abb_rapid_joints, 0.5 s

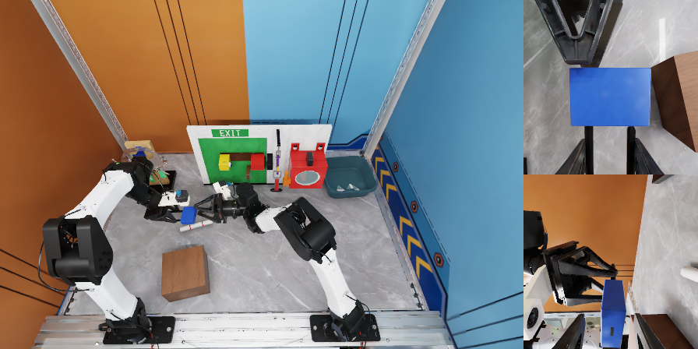R joints 40 128 73 50 -49 84, 339 154 145, 0 100 -6, 3 -6 -100, 45. L joints 1 101 84 -74 27 92, 321 237 143, -1 -44 -90, -100 1 1, 43. Camera -123 -69 888, 64 0 -77, -1 -100 -1
T_ROB_R: MoveAbsJ [40.0,128.2,73.4,50.3,-49.4,84.2], vmax, fine, tool0;
T_ROB_R: g_MoveTo 44.9;
T_ROB_L: MoveAbsJ [0.9,100.9,83.9,-73.9,26.7,91.6], vmax, fine, tool0;
T_ROB_L: g_MoveTo 42.7;

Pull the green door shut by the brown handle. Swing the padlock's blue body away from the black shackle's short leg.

T_ROB_R: MoveAbsJ [42.0,130.5,76.6,49.1,-46.6,86.0], vmax, fine, tool0;
T_ROB_R: g_MoveTo 44.7;
T_ROB_L: MoveAbsJ [1.0,100.8,83.7,-73.8,26.4,91.4], vmax, fine, tool0;
T_ROB_L: g_MoveTo 36.3;
